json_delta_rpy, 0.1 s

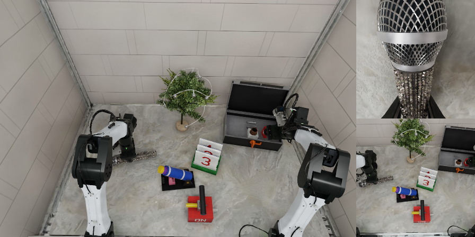R 481 -415 110, 61 6 -79, -10 100 0, 76. L 378 278 28, -1 5 -100, 97 24 0, 35. Camera -129 54 922, 65 -1 -76, 0 -100 1

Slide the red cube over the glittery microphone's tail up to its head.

{"right": {"position": {"x": 0.9, "y": -1.3, "z": 0.6}, "rotation": {"roll": -0.2, "pitch": -0.3, "yaw": -0.3}, "grip": 0.80}, "left": {"grip": 0.19}}
